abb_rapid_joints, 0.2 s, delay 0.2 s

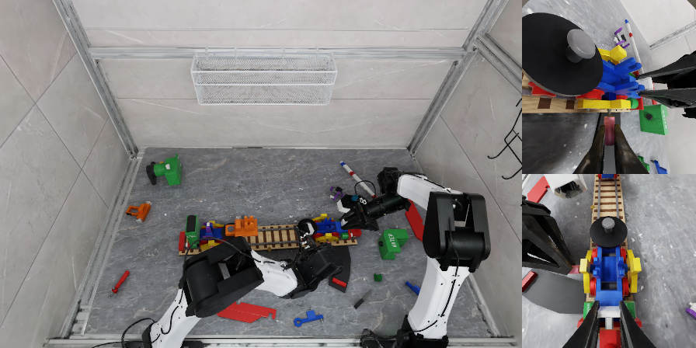R joints -3 117 78 -58 -45 -100, 354 -207 74, -4 71 -70, 100 6 0, 24. L joints -67 122 64 22 -29 -74, 281 -146 51, 71 -47 -52, 4 -71 70, 12. Camera -120 65 888, 64 -1 -77, 0 -100 1
T_ROB_R: MoveAbsJ [-3.0,117.0,78.2,-58.4,-44.8,-99.7], vmax, fine, tool0;
T_ROB_R: g_MoveTo 24.0;
T_ROB_L: MoveAbsJ [-66.6,122.5,64.0,22.2,-28.7,-74.1], vmax, fine, tool0;
T_ROB_L: g_MoveTo 12.1;

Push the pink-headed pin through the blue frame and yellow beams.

T_ROB_R: g_MoveTo 17.3;
T_ROB_L: g_MoveTo 0.0;
